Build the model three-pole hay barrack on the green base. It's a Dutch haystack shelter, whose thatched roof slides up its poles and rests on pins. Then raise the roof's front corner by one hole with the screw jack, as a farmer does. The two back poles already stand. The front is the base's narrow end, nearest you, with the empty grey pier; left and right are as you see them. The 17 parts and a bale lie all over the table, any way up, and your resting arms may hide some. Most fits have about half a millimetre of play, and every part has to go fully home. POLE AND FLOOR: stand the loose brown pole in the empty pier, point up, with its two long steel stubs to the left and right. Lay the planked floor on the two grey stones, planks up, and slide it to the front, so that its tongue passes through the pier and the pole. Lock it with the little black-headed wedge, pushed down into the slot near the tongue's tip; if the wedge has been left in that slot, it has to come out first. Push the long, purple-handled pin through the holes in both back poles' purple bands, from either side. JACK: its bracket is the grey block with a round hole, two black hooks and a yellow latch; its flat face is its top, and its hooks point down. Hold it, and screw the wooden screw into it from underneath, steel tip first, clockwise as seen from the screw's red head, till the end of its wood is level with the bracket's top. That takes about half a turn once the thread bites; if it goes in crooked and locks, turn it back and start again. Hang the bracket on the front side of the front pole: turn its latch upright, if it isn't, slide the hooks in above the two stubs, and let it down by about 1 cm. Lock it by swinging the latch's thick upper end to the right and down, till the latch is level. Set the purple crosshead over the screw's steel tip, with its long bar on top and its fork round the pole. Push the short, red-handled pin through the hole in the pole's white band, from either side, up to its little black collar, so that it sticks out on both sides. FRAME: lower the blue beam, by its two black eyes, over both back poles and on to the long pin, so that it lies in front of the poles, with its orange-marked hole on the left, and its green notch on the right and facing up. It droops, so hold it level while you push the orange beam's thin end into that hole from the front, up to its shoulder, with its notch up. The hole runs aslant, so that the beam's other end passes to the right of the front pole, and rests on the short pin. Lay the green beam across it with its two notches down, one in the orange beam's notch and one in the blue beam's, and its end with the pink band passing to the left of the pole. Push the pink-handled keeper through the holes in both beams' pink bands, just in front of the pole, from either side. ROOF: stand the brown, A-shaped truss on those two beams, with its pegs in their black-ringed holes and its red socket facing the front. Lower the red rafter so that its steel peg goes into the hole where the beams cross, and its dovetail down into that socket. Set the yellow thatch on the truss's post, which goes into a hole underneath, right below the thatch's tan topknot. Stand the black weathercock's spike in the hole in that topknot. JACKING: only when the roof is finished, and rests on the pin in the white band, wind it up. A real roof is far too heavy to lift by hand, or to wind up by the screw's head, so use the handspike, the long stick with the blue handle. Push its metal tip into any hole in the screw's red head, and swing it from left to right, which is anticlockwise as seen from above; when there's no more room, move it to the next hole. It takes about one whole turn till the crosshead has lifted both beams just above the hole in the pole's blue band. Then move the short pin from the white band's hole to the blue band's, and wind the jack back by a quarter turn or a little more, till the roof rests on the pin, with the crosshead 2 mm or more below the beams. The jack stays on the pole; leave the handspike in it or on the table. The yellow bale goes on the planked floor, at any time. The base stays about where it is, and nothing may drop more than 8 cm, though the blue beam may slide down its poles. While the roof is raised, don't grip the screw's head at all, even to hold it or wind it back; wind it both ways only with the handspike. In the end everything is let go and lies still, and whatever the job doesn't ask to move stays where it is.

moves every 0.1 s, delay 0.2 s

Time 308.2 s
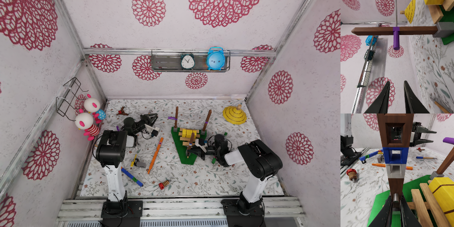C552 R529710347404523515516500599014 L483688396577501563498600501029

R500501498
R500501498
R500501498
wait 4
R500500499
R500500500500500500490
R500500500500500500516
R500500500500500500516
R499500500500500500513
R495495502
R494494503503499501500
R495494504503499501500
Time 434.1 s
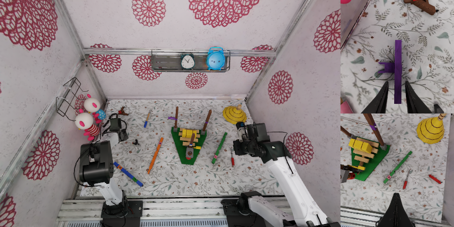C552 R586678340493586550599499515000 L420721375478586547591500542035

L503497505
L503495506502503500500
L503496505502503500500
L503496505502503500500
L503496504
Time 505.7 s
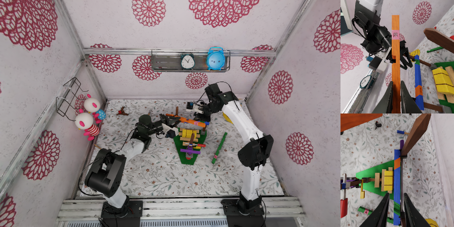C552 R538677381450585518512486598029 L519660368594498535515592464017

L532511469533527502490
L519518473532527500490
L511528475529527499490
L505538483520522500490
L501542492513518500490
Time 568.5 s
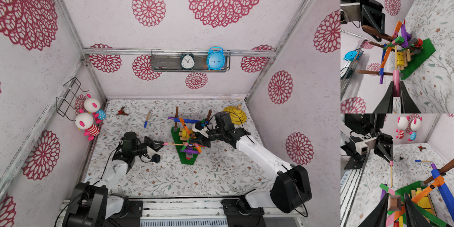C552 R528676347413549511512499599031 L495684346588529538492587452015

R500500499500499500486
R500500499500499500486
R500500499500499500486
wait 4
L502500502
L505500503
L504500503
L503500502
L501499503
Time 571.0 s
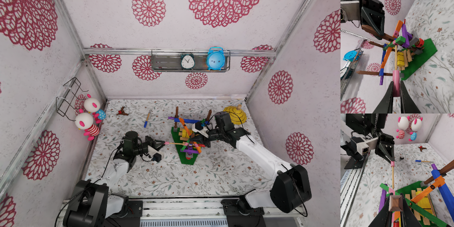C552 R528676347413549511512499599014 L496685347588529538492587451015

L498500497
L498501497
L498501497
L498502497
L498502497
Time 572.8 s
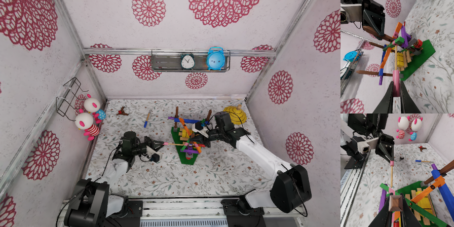C552 R528676347413549510512499599014 L495685347589528536493587450015

L503494504
L503494504
L503494504
L503494504
L502494504
L501495504
L501497502
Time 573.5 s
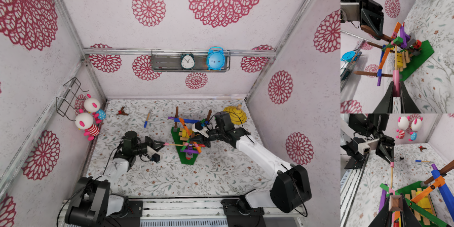C552 R528676347413549510512499599014 L496686347590528535492586450015

hold
hold
hold
hold
L502500501500501500500
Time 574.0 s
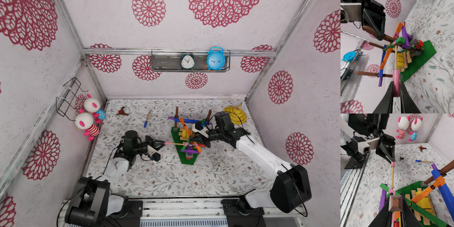C552 R528676347413549510512499599014 L496685348590528535493586450015

L504500501500502500500
L506502501499502501500
L506503501
L505501500
L504500499500502500500
L502499499
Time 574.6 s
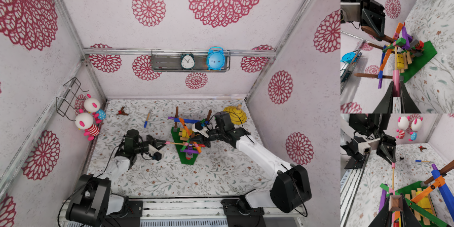C552 R528676347413549510511499599014 L498685348590528533492586449015

hold
hold
hold
hold
hold
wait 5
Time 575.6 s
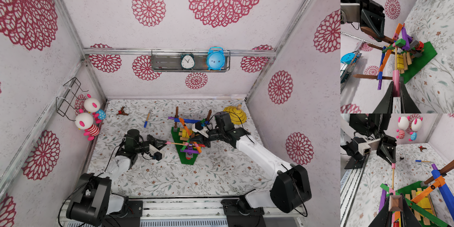C552 R528676347413549510511499599014 L499685348590528532491586449015

hold
L501499503500499499500
L502499506499497498500
L505499505499497498500
L509498503
L510498503
L510499503500497500500
L510500503500497500500
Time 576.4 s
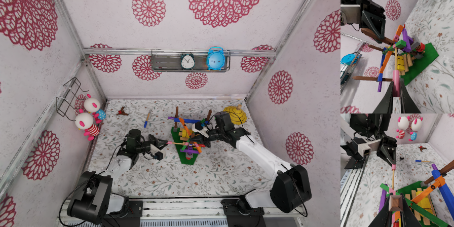C552 R528676347413549510511499599014 L501685348591527532492586450015

L510500503500497500500
L511499503499497499500
L511499503499497499500
L511500501499498500500
L511501498499499500500
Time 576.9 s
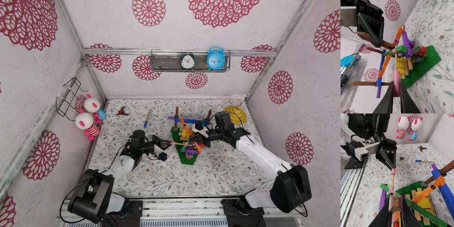C552 R528676347413549510511499599014 L506685348591527531492586450015

L507501499
L504501500
hold
hold
hold
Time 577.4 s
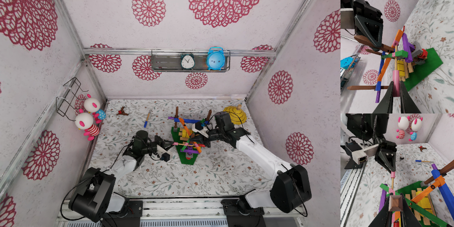C552 R528676347413549510511499599014 L509685347591527531491586450015

L502500502499497499500
L503498503499495499500
L506498503500496499500
L507499503500496499500
L509500503500496499500
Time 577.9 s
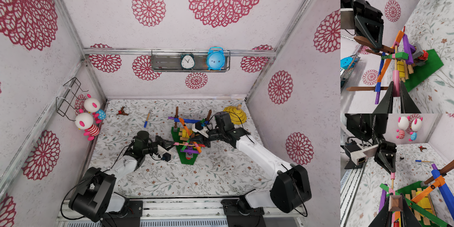C552 R528676347413549510511499599014 L510685347591527531492586449015

L510500503500497499500
L510499503500497499500
L510498503
L511499501501499500500
L511500499500500500500
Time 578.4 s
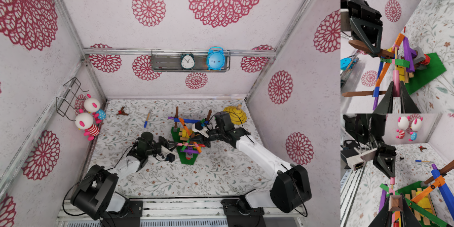C552 R528676347413549510511499599014 L514685346591527532493585448015

L507500500
L503500500
L502500500
L502500500
L502500500
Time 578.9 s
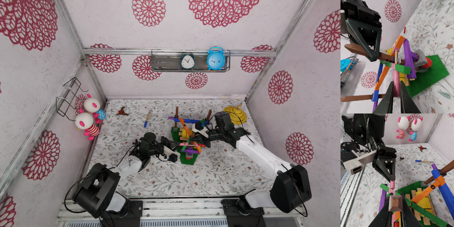C552 R528676347413549510511499599014 L517686346591527532493585448015

L502500500
L502500500
L502500499
hold
hold
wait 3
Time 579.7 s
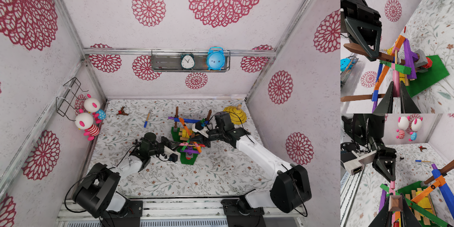C552 R528676347413549510512499599014 L517686347590527533493585448015

L501500499500503500500
L500501498500504500500
L499501499500505500500
L498501500500505500500
L497501503500503500500
L495500506
L495500506
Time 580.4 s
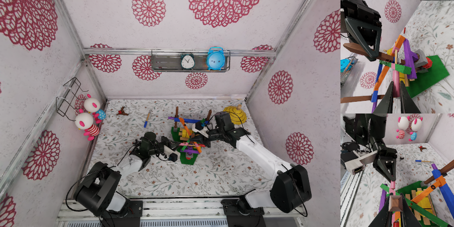C552 R528676347413549510512499599014 L517686347591527531493585448015

L495500506
L495500506
L495500506
L495500506
L495500506
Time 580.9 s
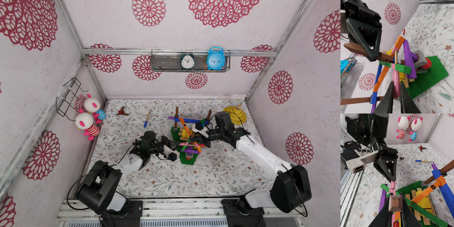C552 R528676347413549510512499599014 L517686347592527528492584447015

L496500505
L497500504
L497500504
L497500504
L497500504
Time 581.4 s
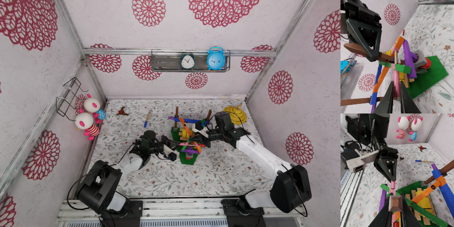C552 R528676347413549510512499599014 L517686347592527527491584447015

L498500503
L498500503
L498500502
L498500502
L498500502
L499500502
L499500502
L499500502
L499500502
L499500502
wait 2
L499501501500500501500
L499502500500502501500
L498501504
L498500507500501500500
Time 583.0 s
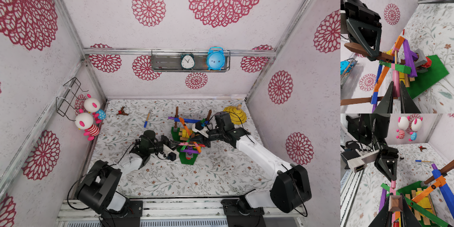C552 R528676347413549510512499599014 L517686347592527527491585448015

L499500505
L499500505
L499500505
L499500505
L499500505
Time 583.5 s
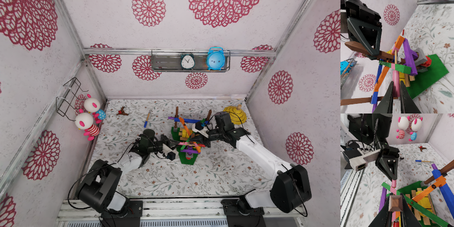C552 R528676347413549510512499599014 L516686348593527526490585448015

L499500505
L499500505
L499500505
L499500505
L499500505
L499500505
L499500505
L499500505
L500500502500499500500
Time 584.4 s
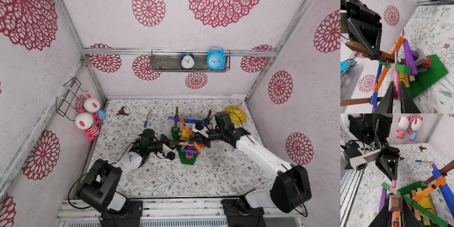C552 R528676347413549510512499599014 L516686348593527525490585448015

L500500500
R500500500500500500516 L500500500500500500515
R500500500500500500516 L500500500500500500515
R500500500500500500513 L501500497500501499510
L505500489499505499500
L506500486498507498500
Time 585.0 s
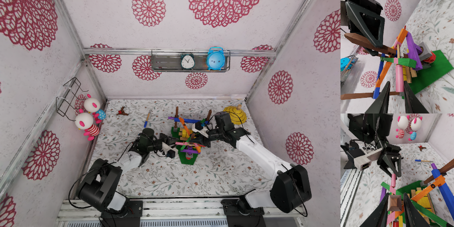C552 R528676347414549511512499599029 L515686351591528531492585448029

L506501486498507498500
R510496491498497500500 L498502480497508499500
R521492484496495500500 L489504476495509501500
R527485486497496501500 L480502477496507501500
R527475493501498503500 L475496482497504500500
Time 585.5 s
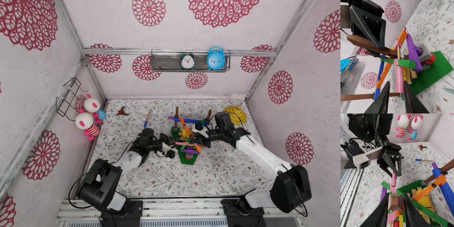C552 R529677346414550510511501599029 L515686350592527528491585448029

R520472496504499503500 L477495485498502500500
R514474498504499503500 L481497487
R508481497503499503500 L486499489498501501500
R504485497502499503500 L488500492498500500500
R502488496502498503500 L492502492
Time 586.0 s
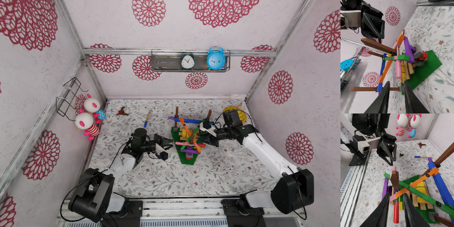C552 R538673346415551510513501599029 L507682347593526526490586449029

R501487496502498503500 L494503493
R501487497502498503500 L497503493
R501487497503499504500 L497503493
R501488498502499503500 L497503493
R500492498502499502500 L497503493
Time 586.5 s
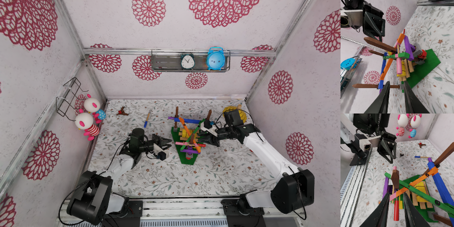C552 R539672346415551510512501599029 L505682347593526527491586449029

R500496499 L498502494
L499502496
L499501498
L499501499
hold
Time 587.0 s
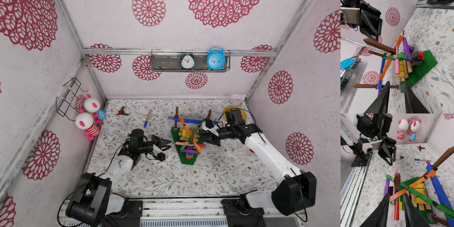C552 R539670345413549510511500599029 L505682345593526526491585448029

hold
hold
R519514504489518490500 L491502530493483499510
R539528507478536479500 L480504559485467498510
R555531506474548475500 L470508582481456495506
R564535502473553474500 L463509593480451493500
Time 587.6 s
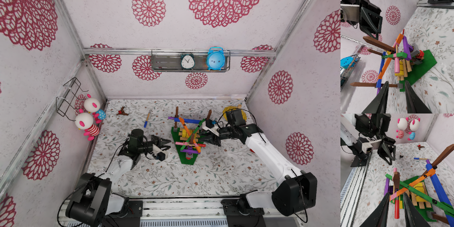C552 R541670346416552513517502599029 L503683347591528530493583444036

R570534498475555476500 L456507594483450489500
R573532494478556477500 L451505591485449487500
R574527490482555479500 L445504587488448484500
R574523486485554481500 L440504583491448482500
R567517485490548484500 L434505577494447479500
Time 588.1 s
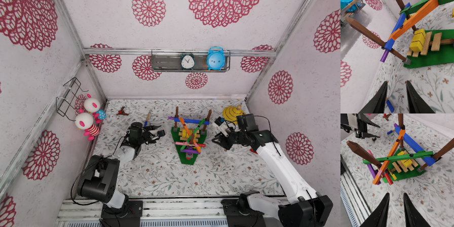C552 R561675346448576539570512570029 L489691377565536566534564431039

R560514485493543487500 L429506573497446477500
R546512487495533489500 L424507565501445475500
R536511491496526491500 L420506559504445474500
R525511495497518493500 L417507550509445473500
R519510498498513495500 L414507543512445473500
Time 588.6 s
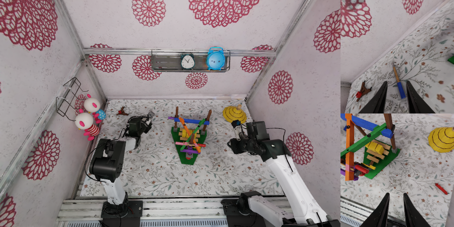C552 R580676341482584550596504528029 L465700402523538590581544461039

R514509499499509496500 L415511533516446474500
R511508500499507496500 L416513526518448475500
R509509501499505496500 L425516518518454479500
R509509501498505497500 L433519512517460483500
R508509501498504497500 L450513506516469488500
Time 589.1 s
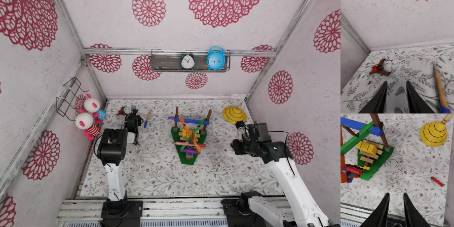C552 R583676340488585552598502519029 L435710414474532591596519521039

R508509501498504497500 L463508503514476491500
R506507501499503497500 L476503502511483494500
R504504502499503498500 L483501504509488497500
R502502503 L488500504507492498500
R500501503 L490502503505494499500
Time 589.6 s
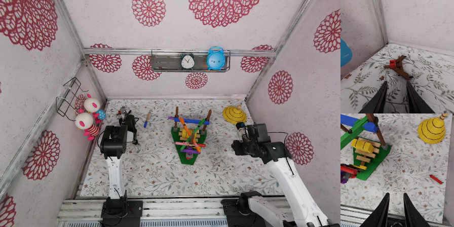C552 R585678340492586550599500516029 L420717415451528583587504550039

R499499502 L492501503504494500500
R499499502 L494501503504495500500
R499499501 L494501503504495500500
L495502503503496500500
L496502502503496500500
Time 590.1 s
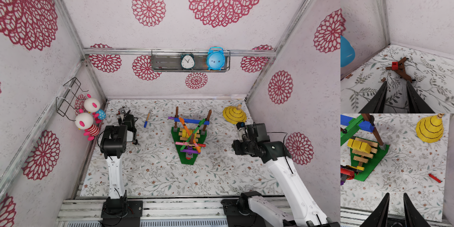C552 R586679340493586550599500514029 L418717416449527582585502552039

L497499501502497500500
L499497501
L500497501
hold
hold
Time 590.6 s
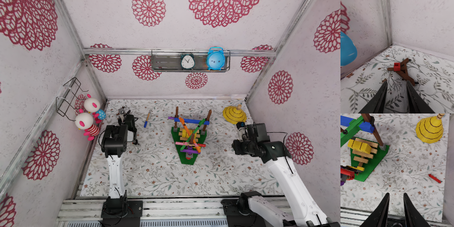C552 R586679340493586550599500514029 L417717416446525580583501556039

L502501500
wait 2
L497506510499503501500
L493511519499505501500
L491513522499505501500
L488514517498504501500
L490511513498503501500
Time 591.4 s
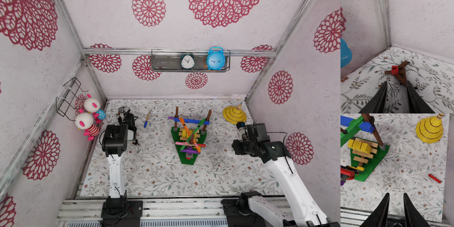C552 R586679340493586550599500514029 L416718420447523581584500555039

L492507514498503501500
L492505512498502501500
L492505510498501501500
L493506505
L496509502497501501500
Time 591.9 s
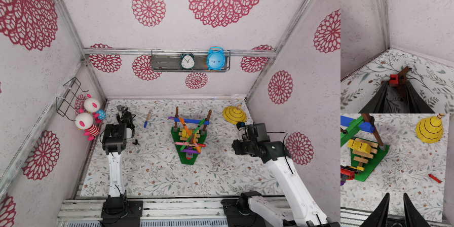C552 R586679340493586550599500514029 L412719426447521582584498554039

L498509500496501501500
L499509499496501501500
L499507500496501501500
L499507500497501501500
L499506500497501501500
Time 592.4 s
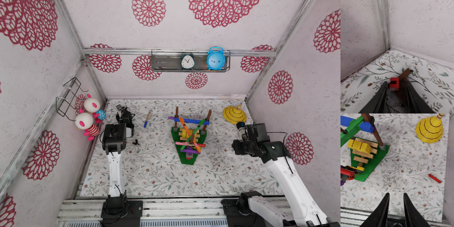C552 R586679340493586550599500514029 L411719427447521582584498555039

L499505499
L499503499
L499503499
L499503499
L499503499
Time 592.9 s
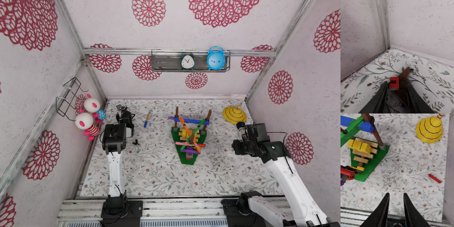C552 R586679340493586550599500514029 L411720427448522582584500554039

L499503499
L499503499
L499503499
L499503499
L499503499
L499503499
L499503499499500500460
L499503499499500500460
L500501499500500500482
L501501499500500500482
L501501499500500500482
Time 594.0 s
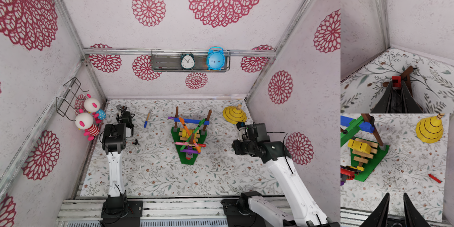C552 R586679340493586550599500514029 L410720427448523582584500553019

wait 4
R474504508500491520500 L505488501498504501490
R447508516500483540500 L510476503495508502490
R445519517496483549500 L525454508498515505490
R452524514493485550500 L538432513503521508490
R468521509492491544500 L553412517509527510490
R478516505494494539500 L563398519514530511490
